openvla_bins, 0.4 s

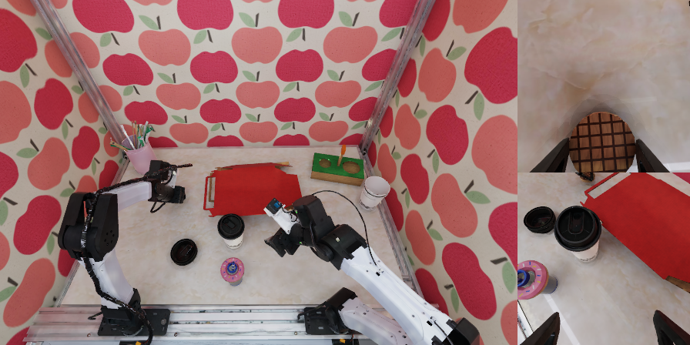R 54 174 739, -54 13 83, 63 -59 50, 84. L -335 98 1008, 7 21 98, 100 6 -8, 57. Camera 861, -2 -65 -76

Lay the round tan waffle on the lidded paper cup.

128 128 128 128 128 128 230 151 129 99 126 139 142 143
